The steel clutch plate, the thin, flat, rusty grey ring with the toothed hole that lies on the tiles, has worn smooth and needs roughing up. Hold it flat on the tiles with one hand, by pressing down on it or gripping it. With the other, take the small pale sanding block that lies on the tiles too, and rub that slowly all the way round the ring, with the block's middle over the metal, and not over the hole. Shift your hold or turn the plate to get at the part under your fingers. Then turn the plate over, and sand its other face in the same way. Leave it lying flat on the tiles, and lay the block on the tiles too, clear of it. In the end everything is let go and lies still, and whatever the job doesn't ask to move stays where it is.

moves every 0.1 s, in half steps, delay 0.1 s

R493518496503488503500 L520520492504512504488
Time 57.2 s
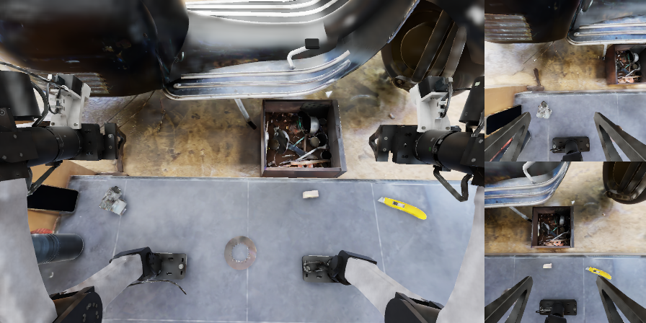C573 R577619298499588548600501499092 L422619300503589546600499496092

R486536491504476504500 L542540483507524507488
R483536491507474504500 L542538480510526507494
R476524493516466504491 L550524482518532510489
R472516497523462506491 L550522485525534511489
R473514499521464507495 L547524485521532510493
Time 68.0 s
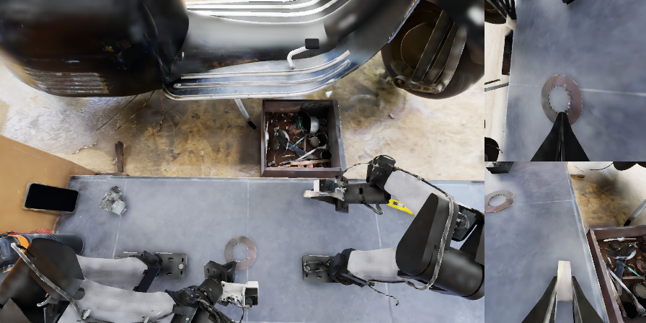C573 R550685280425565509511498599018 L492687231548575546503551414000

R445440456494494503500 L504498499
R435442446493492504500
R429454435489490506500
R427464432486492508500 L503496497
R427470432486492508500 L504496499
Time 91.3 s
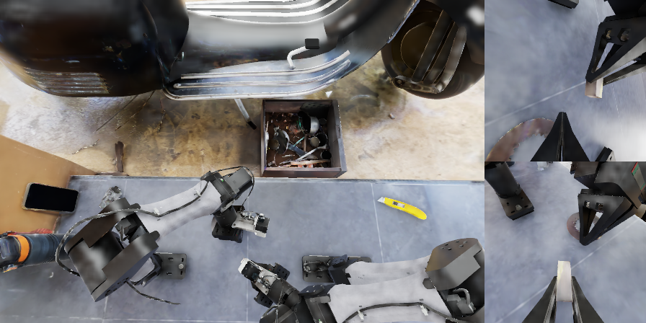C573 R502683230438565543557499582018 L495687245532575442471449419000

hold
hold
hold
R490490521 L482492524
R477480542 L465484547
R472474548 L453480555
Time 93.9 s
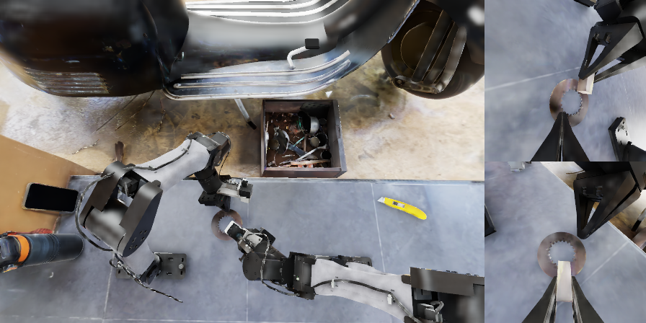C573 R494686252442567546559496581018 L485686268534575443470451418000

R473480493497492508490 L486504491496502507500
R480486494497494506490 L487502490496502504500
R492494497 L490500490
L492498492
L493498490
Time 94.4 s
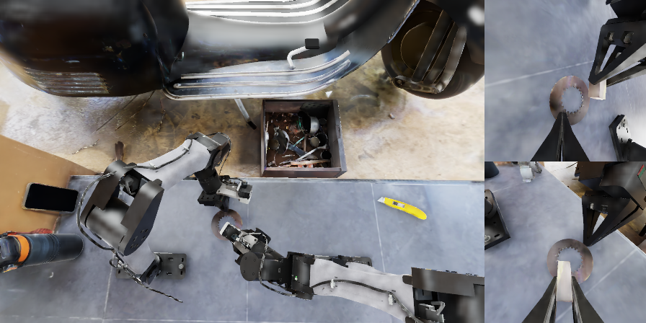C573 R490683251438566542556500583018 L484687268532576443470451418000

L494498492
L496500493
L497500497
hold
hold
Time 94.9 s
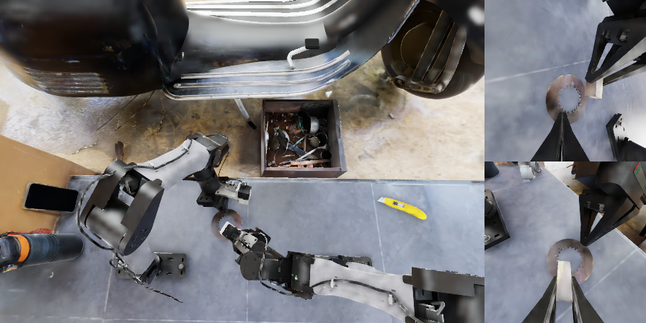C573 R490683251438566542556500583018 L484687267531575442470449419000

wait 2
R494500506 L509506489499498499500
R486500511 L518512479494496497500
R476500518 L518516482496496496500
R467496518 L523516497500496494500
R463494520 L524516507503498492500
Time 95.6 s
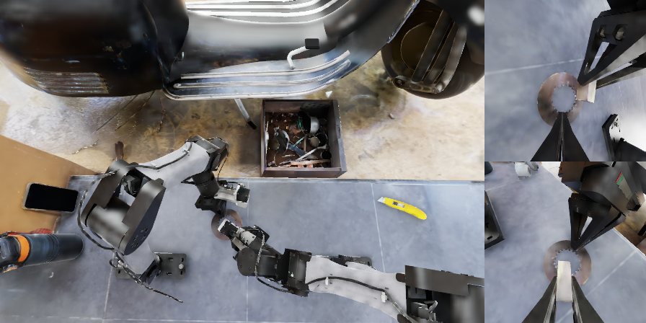C573 R488684254440567543558499582018 L482689263530573438473445421000

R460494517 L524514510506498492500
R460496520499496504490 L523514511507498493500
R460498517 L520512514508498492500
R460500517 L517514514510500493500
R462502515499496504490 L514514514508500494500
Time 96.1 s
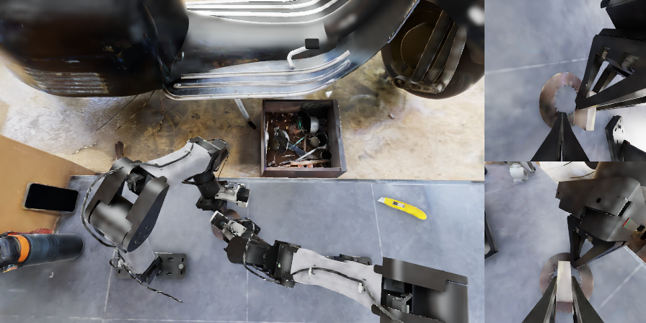C573 R482685259440568543557499582018 L482691264530573439473445421000

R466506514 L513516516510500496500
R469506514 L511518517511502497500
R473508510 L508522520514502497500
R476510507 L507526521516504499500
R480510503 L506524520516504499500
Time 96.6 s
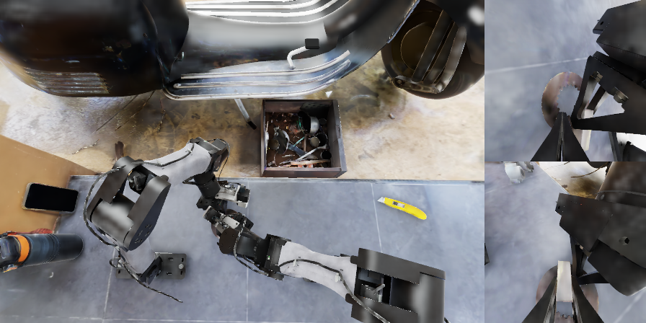C573 R478688261440568542557500582018 L482692264530574440472446420000

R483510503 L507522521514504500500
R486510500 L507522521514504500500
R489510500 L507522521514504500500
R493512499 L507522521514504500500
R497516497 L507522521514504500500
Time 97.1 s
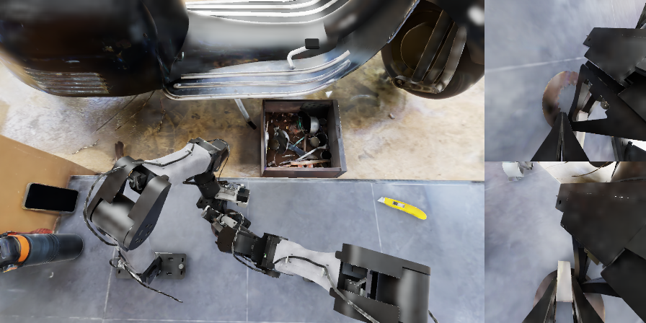C573 R477690262439567542557500582018 L482692264530574440472446420000

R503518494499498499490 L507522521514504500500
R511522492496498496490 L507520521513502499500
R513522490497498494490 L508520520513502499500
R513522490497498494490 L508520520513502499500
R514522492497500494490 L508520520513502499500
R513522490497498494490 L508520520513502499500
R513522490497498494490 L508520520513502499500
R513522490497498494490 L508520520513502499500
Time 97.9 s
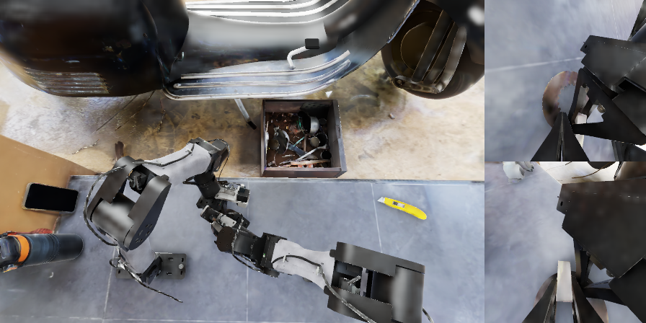C573 R476691262439567542557500582018 L482692264530574440472446420000

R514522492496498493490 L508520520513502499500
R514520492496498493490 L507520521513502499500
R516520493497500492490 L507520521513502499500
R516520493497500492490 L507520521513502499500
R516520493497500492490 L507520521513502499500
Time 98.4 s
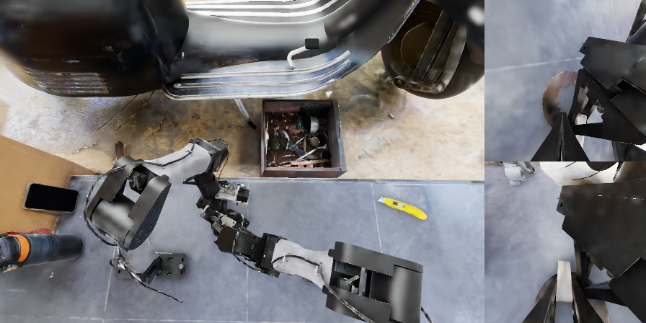C573 R476691262438566543557501582018 L482692264530574440472446420000

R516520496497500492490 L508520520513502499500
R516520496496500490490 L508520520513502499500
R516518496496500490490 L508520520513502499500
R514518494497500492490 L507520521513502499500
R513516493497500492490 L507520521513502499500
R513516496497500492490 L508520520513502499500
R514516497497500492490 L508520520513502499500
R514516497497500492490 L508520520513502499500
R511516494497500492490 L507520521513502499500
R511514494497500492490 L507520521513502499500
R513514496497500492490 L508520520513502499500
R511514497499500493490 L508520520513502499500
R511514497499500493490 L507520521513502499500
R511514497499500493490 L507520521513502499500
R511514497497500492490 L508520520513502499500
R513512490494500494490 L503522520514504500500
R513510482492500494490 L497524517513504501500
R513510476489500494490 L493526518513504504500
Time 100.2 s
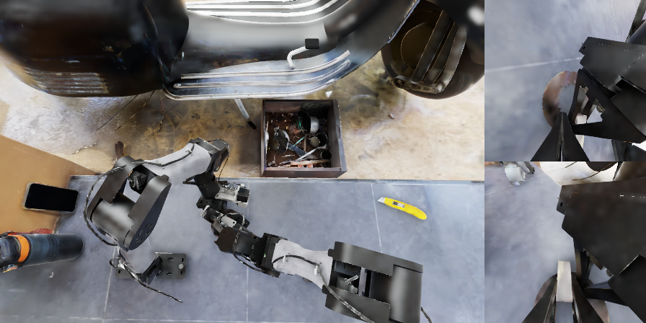C573 R476691262438565543557501582018 L482692264530574440472446420000

R511510472487500493490 L487528516511504506500
R510510467487498493490 L487528516511504506500
R507510465487496493490 L489528514511506506500
R507510465487494493490 L490528513511506506500
R506508463486494491490 L490526513511506506500
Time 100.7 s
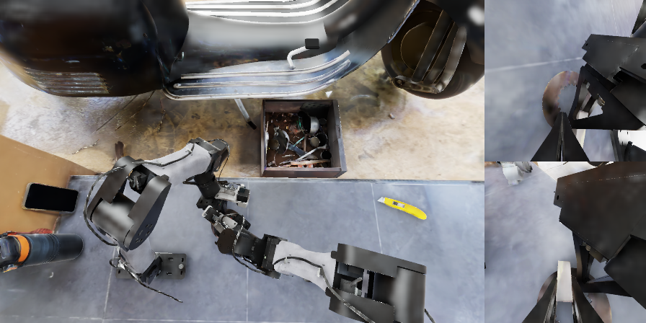C573 R477691260439567542560505580018 L482692264530574440472446420000

R506508463487492490490 L489526514511506506500
R506508460487492490490 L489526514511506506500
R506508460489492489490 L489526514511506506500
R506508460489492489490 L490526513511506506500
R507508459490492487490 L490528513511506506500
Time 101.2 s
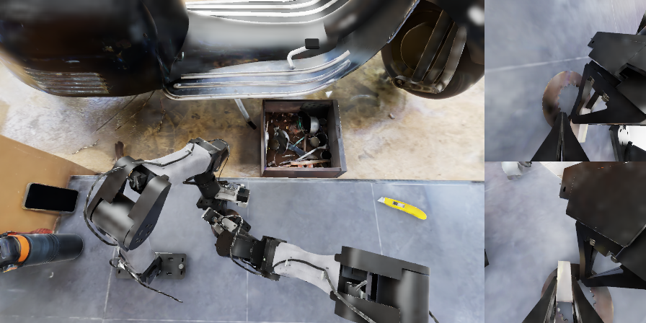C573 R477691258441570540559503580018 L482692264530574440472446420000

R510508459490492487490 L490526513511506506500
R511508460492492489490 L489526514511506506500
R513508462493492487490 L489526514511506506500
R514508460494490489490 L489526514511506506500
R514508460496490490490 L490528513511506506500
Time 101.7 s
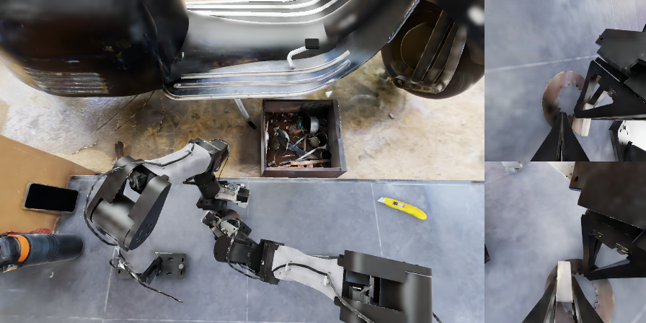C573 R478691257444572542560500580018 L482692264530574440472446420000

R516508459496488490490 L490528513511506506500
R516508459497488492490 L489528514511506506500
R517508460497488492490 L490526516511506506500
R518508465497490492490 L490526516511506506500
R521508470499492490490 L490526513511506506500
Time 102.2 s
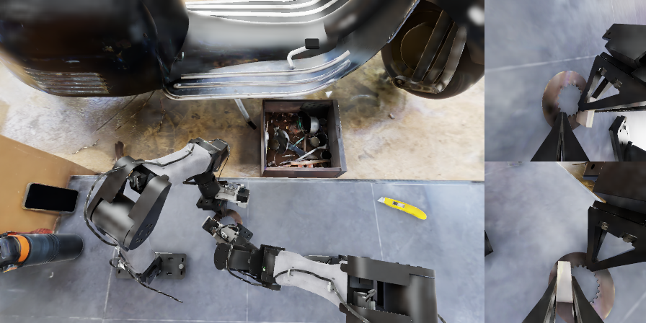C573 R479691254445572542558497581018 L482692264530574440472446420000

R523508472500492492490 L490526516511506506500
R525508475500492492490 L490526516511506506500
R527508476501494490490 L490528516511506506500
R525508480503494492490 L491526514511506506500
R528508483503496492490 L491526514511506506500
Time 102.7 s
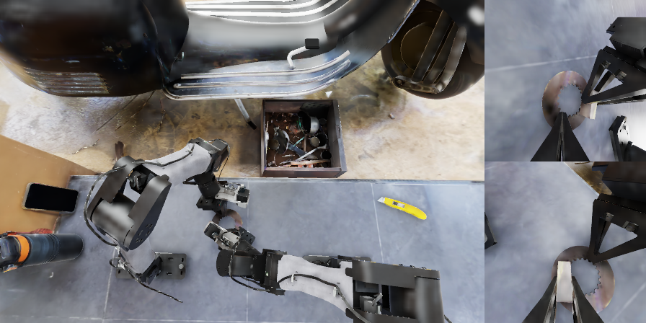C573 R482691251446572542556494582018 L482692264530574440472446420000

R530508484503496492490 L490528516511506506500
R530508487503496492490 L490526516511506506500
R530508490504496490490 L490526516511506506500
R531508492506496492490 L490526516511506506500
R533508493506496492490 L490526516511506506500
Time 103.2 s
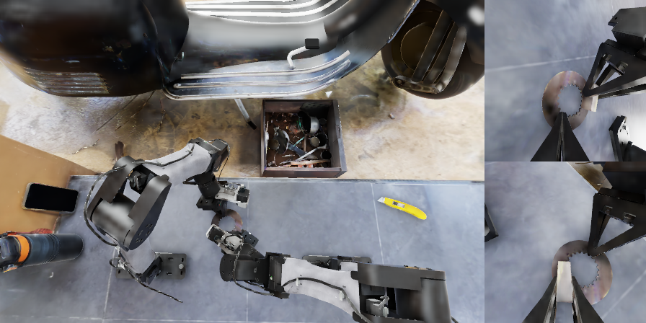C573 R484691250446572543556493583018 L482692264530574440472446420000

R531508494506496492490 L490526516511506506500
R530506499506496492490 L490526516511506506500
R531508500507496490490 L490526516511506506500
R533508501507496490490 L491526514511506506500
R533506504508496492490 L491526514511506506500
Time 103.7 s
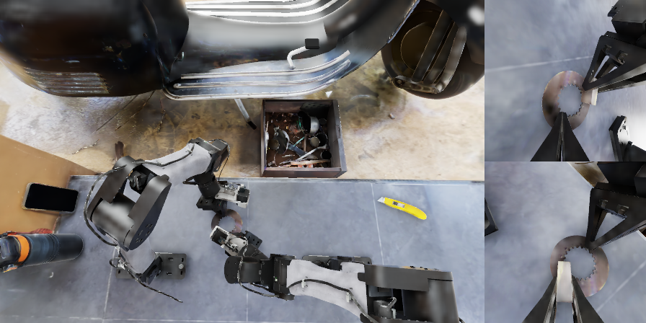C573 R486691249446572543555492583018 L482692264530574440472446420000

R533506507508496492490 L490526516511506506500
R531504509508496492490 L490526516511506506500
R531504511508496492490 L490526516511506506500
R533506510508496492490 L490526516511506506500
R531506514508498492490 L490526516511506506500
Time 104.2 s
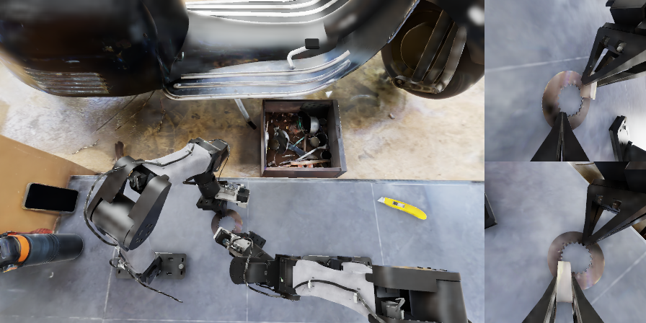C573 R489691249444571543553490584018 L482692264530574440472446420000

R531506517508498492490 L490526516511506506500
R531506520506498492490 L491526514511506506500
R531506523506500492490 L490526516511506506500
R531506523504500493490 L490528516511506506500
R528506523506500494490 L490526516511506506500
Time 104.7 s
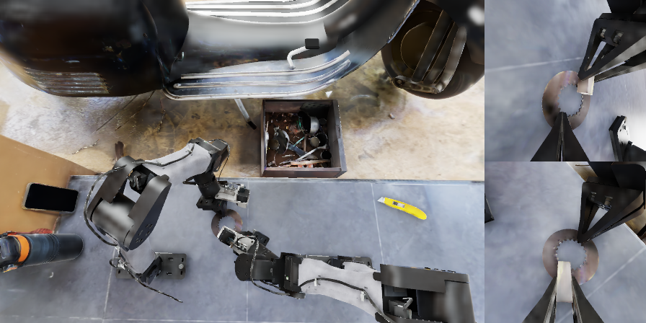C573 R491691251444571543552489585018 L482692264530574440472446420000

R530506524506500494490 L490526516511506506500
R527506524506500494490 L490526516511506506500
R528504526507500493490 L490528516511506506500
R527504527507502493490 L490528513511506506500
R528504528507502493490 L491528514511506506500
